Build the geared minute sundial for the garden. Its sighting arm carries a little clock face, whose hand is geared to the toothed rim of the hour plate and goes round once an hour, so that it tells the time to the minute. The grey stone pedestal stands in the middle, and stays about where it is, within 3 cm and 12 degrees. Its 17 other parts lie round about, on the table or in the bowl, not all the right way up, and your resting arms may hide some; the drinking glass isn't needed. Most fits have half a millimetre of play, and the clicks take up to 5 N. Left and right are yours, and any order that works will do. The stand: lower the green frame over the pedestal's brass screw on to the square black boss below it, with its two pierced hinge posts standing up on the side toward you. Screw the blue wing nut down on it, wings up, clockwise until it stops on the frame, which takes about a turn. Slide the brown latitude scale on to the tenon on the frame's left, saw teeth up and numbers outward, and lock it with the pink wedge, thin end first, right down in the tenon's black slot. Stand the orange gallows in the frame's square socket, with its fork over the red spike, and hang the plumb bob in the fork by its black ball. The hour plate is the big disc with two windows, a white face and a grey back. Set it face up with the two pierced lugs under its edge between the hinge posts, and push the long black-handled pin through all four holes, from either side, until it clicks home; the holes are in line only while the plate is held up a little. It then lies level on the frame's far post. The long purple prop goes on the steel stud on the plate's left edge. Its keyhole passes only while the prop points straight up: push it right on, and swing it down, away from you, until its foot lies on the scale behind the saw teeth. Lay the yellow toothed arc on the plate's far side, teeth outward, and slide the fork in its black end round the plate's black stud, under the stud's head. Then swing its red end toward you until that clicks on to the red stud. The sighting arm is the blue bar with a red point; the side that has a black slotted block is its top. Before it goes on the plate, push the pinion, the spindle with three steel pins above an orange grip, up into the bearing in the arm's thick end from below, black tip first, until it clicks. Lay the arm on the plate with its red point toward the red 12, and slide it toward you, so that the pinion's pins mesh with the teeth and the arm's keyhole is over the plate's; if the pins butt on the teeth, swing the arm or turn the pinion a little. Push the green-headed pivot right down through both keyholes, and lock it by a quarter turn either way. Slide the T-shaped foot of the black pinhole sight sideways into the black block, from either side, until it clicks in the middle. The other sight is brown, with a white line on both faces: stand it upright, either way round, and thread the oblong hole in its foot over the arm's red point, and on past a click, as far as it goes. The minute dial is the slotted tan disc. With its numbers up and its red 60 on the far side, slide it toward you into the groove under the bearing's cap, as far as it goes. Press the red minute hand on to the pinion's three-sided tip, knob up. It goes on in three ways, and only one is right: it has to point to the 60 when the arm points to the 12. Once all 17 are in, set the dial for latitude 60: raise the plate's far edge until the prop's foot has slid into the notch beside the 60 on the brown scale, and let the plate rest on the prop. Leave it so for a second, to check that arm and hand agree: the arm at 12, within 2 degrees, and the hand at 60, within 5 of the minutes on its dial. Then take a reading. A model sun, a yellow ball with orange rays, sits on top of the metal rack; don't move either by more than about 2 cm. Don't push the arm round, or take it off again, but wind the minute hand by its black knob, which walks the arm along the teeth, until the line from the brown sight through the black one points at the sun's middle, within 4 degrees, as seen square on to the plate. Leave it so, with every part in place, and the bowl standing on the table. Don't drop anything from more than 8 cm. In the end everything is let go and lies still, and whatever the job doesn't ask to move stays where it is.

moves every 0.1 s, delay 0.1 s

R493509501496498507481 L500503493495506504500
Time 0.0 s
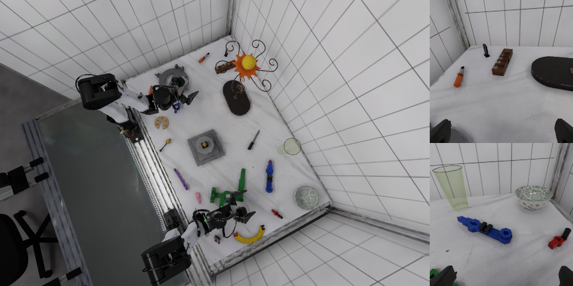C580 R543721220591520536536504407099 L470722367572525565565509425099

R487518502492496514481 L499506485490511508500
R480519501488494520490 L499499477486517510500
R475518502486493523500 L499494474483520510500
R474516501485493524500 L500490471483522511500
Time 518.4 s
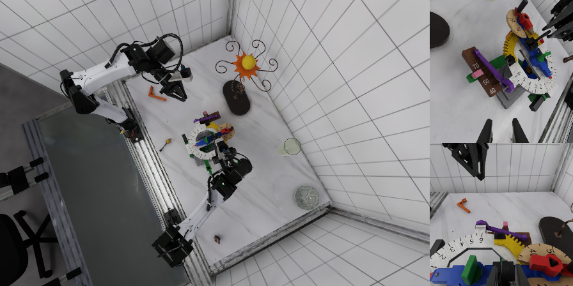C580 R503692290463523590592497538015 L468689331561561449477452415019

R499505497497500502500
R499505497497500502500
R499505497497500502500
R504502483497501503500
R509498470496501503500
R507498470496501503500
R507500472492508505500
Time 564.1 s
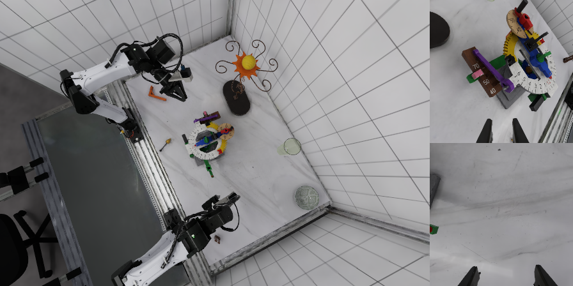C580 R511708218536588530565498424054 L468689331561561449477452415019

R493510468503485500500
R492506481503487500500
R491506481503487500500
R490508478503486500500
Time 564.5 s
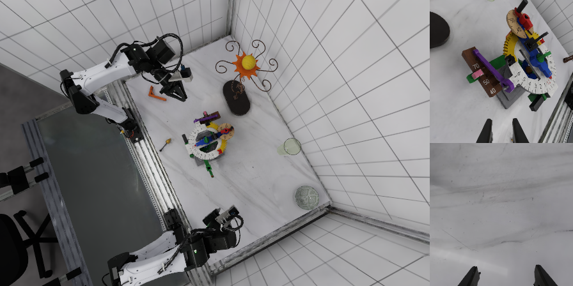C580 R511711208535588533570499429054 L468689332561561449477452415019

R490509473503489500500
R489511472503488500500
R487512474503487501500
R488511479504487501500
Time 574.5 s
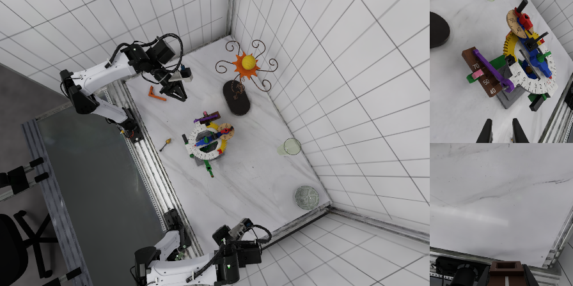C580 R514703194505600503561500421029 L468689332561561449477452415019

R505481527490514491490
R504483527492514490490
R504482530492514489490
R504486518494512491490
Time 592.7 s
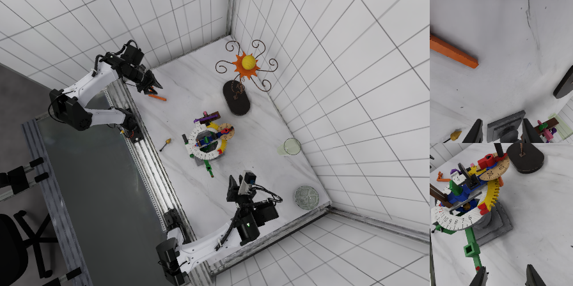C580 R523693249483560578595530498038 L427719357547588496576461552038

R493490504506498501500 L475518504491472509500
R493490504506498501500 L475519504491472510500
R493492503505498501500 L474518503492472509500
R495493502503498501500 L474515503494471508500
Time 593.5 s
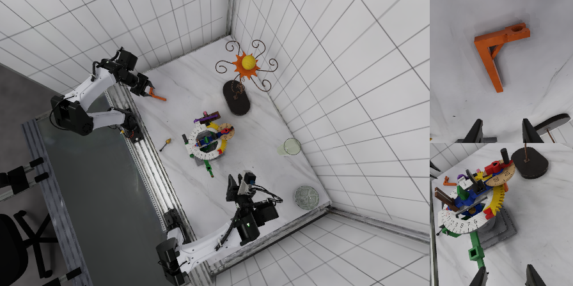C580 R522691250481556580595532500038 L416727358537593504543479588038

R498497499 L485514501497485505500
R498497499 L485515501497485505500
R498497500 L486513501497487505500
R498497500 L489509500498490504500
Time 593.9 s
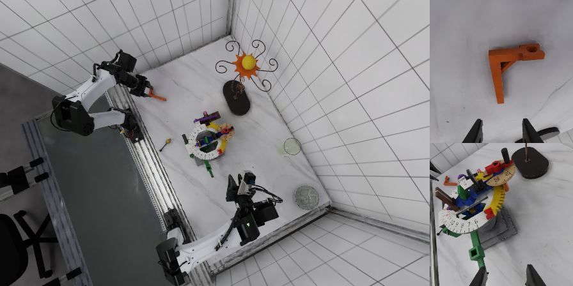C580 R522691250480556580595532501038 L413731359535593506532482593038

R498497500 L493509500499494504500
R498497500 L496510499499498505500
R498497500 L497511498498500505500
R498497500 L496512498497499505500
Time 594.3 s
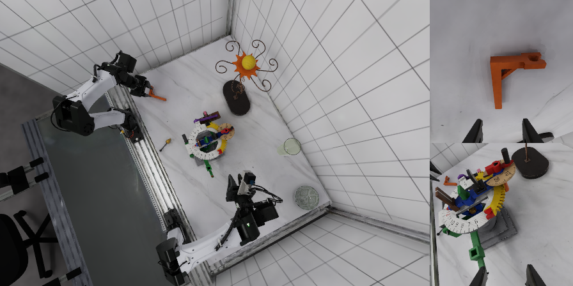C580 R522691250480556580595532501038 L413732360534594507530482594038

R498497500 L494512497496498505500
R498497500 L494509496497498505500
R498497500 L494507496498498505500
R499497499 L494506496498498504500
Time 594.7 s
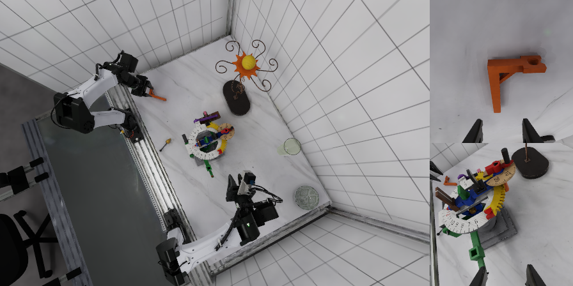C580 R522691250480556580595532501038 L413733360533594506530483594038

R499497499 L494506495498499504500
R499497500 L494506495498499504500
R499497500 L494506495498499504500
R499497500 L494506495498499504500
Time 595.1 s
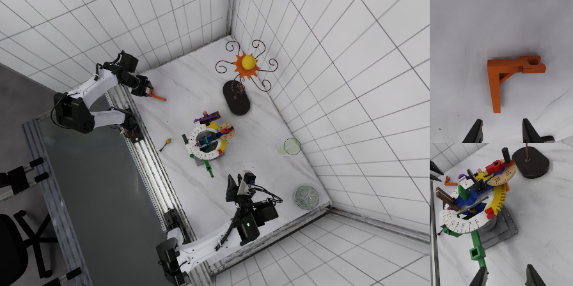C580 R521691250480556580595533501038 L413733360533594506530483594038

R499497500 L494506495498499504500
R499497500 L494506495498499504500
R499497500 L494505496498499504500
R500497500 L496503497498499503500
R500497500 L497502497
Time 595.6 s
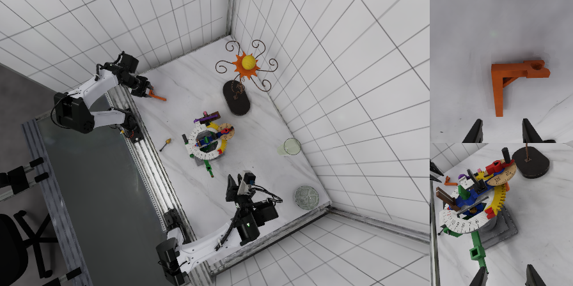C580 R521691250480556580594533501038 L412734360531595506530484594038

R500497500 L498502497
R500498500 L498502497
R500498500 L499502497
R500498500 L499501497
R500498500 L499501497
R500498500 L499501497
R500498500 L499501497
L499501497
L498501497
L498501497
L499501497
L499501498
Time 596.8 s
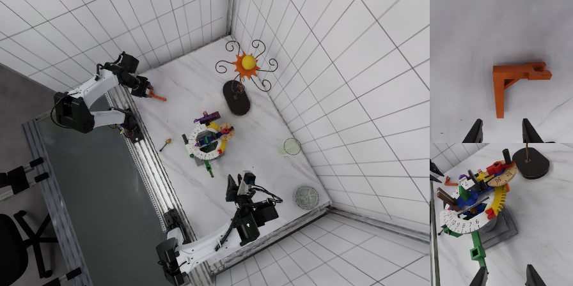C580 R521690250480556580595532501038 L412734360530595506529485594038

L499501498
L499501498
L502506501501499500500
L505511504502499499500
L507517505
L508517508
L508514509503499499500
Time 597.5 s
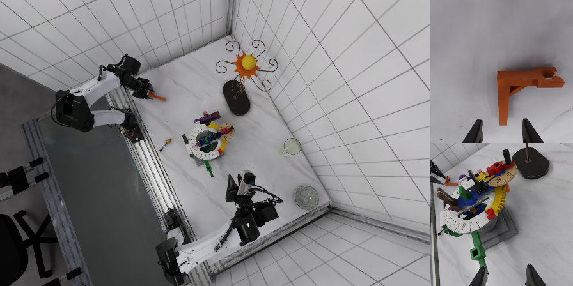C580 R521690250480556580595532501038 L413740359530595504529486595038

L506509509504499499500
L505507507503499499500
L504507505
L503508503
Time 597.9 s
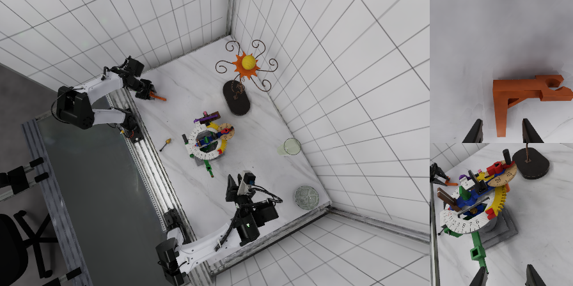C580 R521690250480556580595532501038 L414743360530595506529485595038

L502507502500500500500
L502506501
L502506500499501500500
L501504500
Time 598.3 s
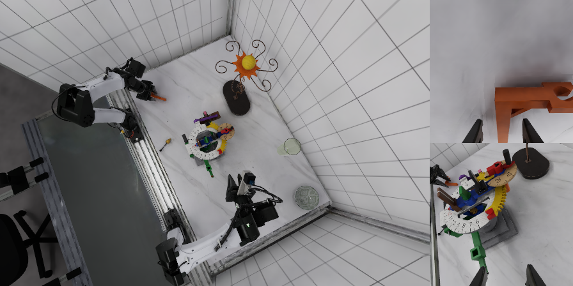C580 R521690250480556580595532501038 L415745359530595505529486595038

L501503500
hold
hold
L501500501501500499462
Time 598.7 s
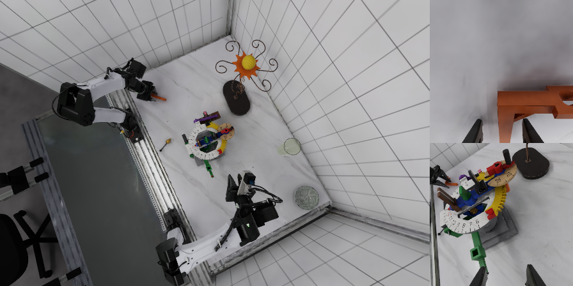C580 R521690250480556580595532501038 L415745359529596504529487595038

L501500501501500499462
L501500501501500500485
L501500500501500500489
L500500501501500500489
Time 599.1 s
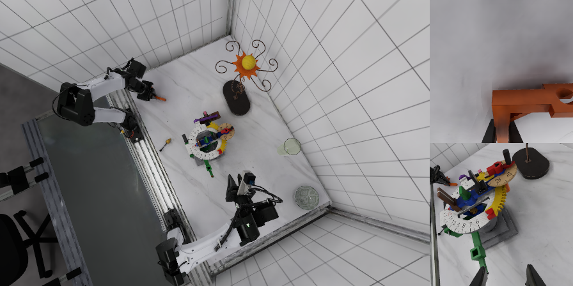C580 R521690250480556580595532501038 L415746359529596504529487595012

L500500500500500499489
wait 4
L497486495498500501490
L494471490496500502490
L495453492498504504490
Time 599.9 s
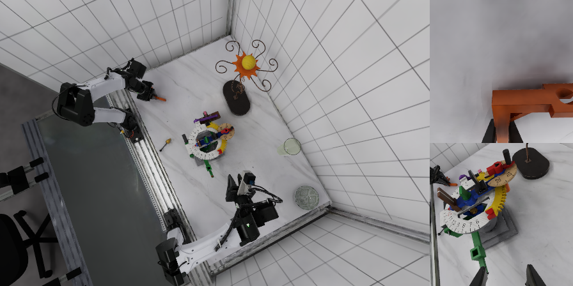C580 R521690250480556580595532501038 L414744357528596502530489595012

L499439498502508504490
L503436502504513506490
L505438501505516509490
L510441503507519510490
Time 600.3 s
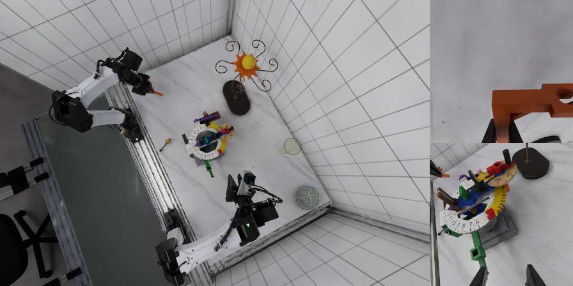C580 R521690250480556580595532501038 L417724361527596506539483591012

L512443506509520510490
L515448507511521510490
L516451508512521510490
L518458506512521510490
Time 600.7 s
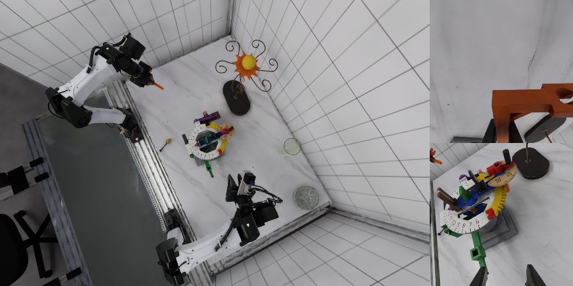C580 R521690250480556580595532501038 L425706363523597512559476577012

L518463506513521510490
L521462506514520509490
L525459508516520508490
L528458508517520506490
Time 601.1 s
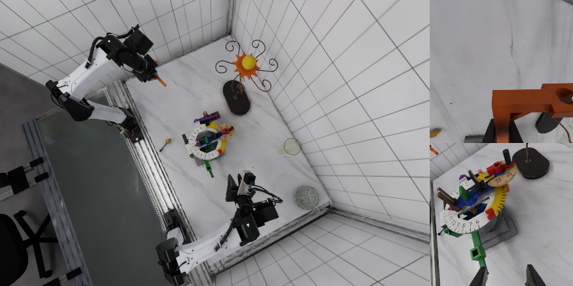C580 R521690250480556580595532501038 L433694364520596519576473559012

L529462506518520506490
L529466503517520506490
L531468502518520506490
L533468500518519505490
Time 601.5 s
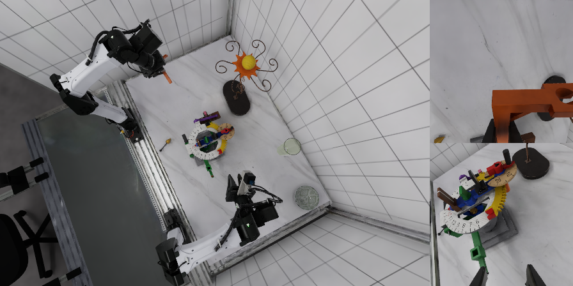C580 R521690250480556580595532501038 L445684364522593529588468536012

L534469499519519505490
L534470496519518504490
L534471495519518503490
L523478498515513503490
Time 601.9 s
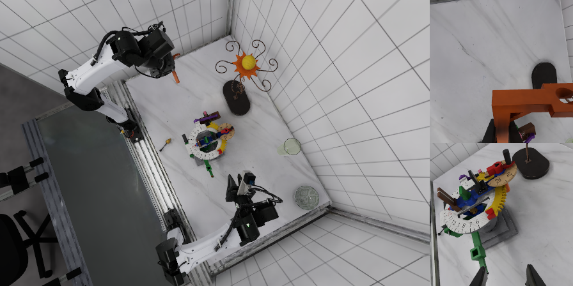C580 R521690250480556580595532501038 L458677360527589537594467511012

L524478497515512501490
L528477495516512500490
L528477494515511499490
L532477491516512498490
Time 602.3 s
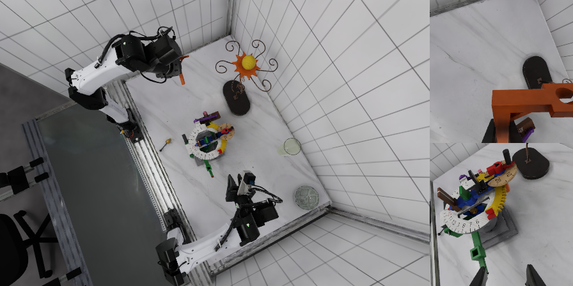C580 R521690250480556580595532501038 L466672356531585543595468494012

L533476490517512497490
L531477490516511496490
L533476486516511495490
L533476484516511495490
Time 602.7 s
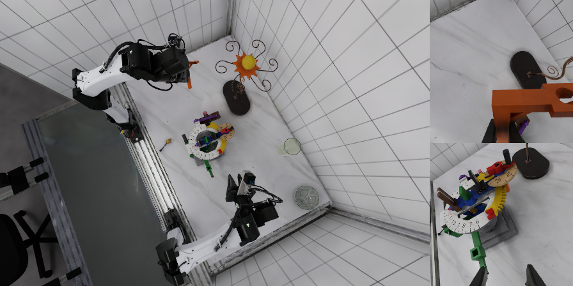C580 R521690250480556580595532501038 L474669350537580547593470478012

L532476484515510495490
L532477481515511494490
L531478480516510494490
L530479479515510493490
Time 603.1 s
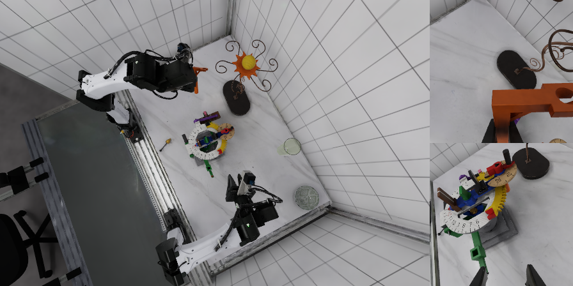C580 R521690250480556580595532501038 L483666341545574550588472462012

L531482475515510493490
L530485473515510494490
L529487471515510494490
L528489468515509494490
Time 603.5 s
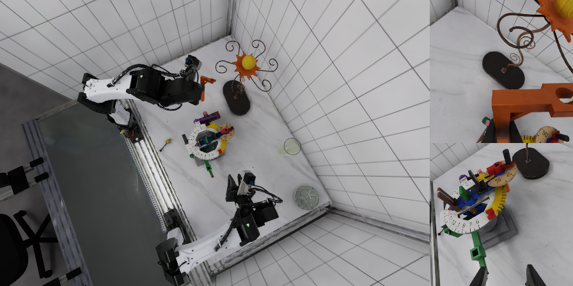C580 R521690250480556580595532501038 L490664330554567551581476447012

L526490468515509493490
L525490466514509493490
L519490478511505493490
L518490477510504492490
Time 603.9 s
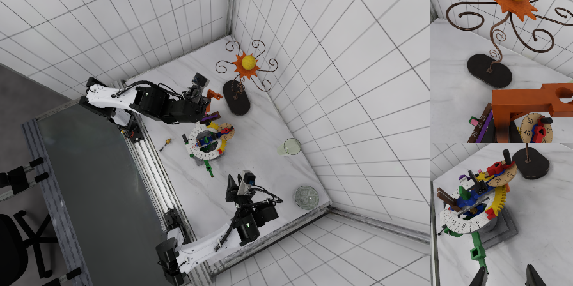C580 R521690250480556580595532501038 L496664318562560550573480434012

L516492473511505492490
L517494464512507492490
L516496458511508491490
L515496459511507490490
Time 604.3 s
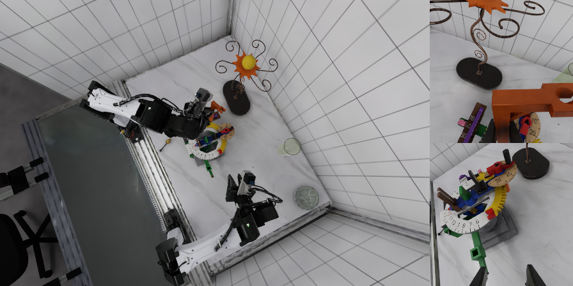C580 R521690250480556580595532501038 L499666307568554549565484426012

L513497460510506490490
L511497461509505490490
L509498460509505489490
L508501460508505490490
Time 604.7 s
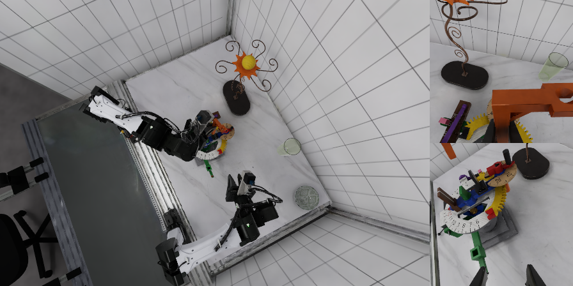C580 R521690250480556580595532501038 L500669292576547546557488419012

L505505461508505490490
L504505461507504489490
L502506462506504489490
L501507463505503489490
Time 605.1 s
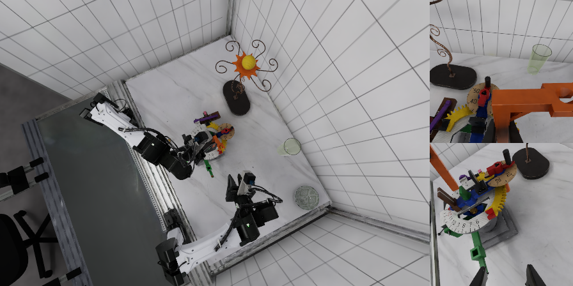C580 R521690250480556580595532501038 L499675279581540542549493413012

L500510465504503489490
L499513465504502490490
L497518468504502491490
L497520470503502491490
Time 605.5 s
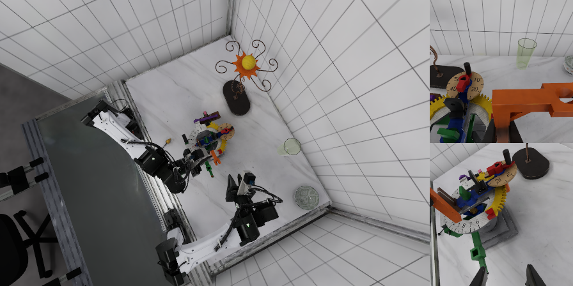C580 R521690250480556580595532501038 L497683267586535538542495409012

L496521475502501492490
L499511482501500493490
L501508487500499493490
L501507492500499494490
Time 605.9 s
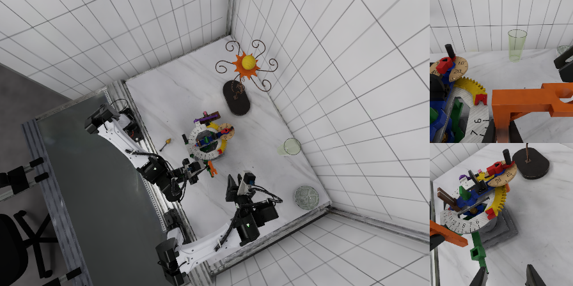C580 R521690250480556580595532501038 L495692261588532536538498408012

L500510494500498495490
L500511493501499496490
L500508493500499496490
L500504495500499496490
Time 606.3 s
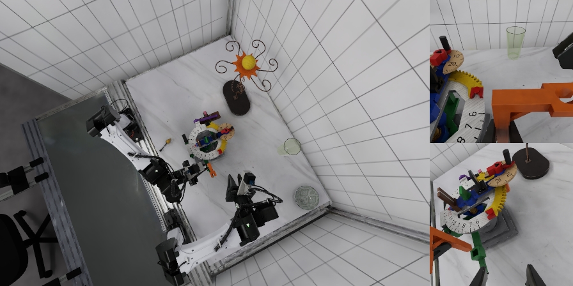C580 R521690250480556580595532501038 L494697259588531535538499407012

L500502496500498496490
L500502497501498497490
L500502497502498497490
L499503497502498497490
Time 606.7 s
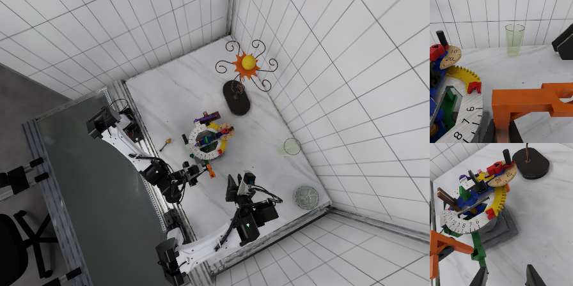C580 R521690250480556580595532501038 L494699259588531535537499407012

L499504497501498497490
L499502497501498497490
L500499498500498497490
L501497499500498496490
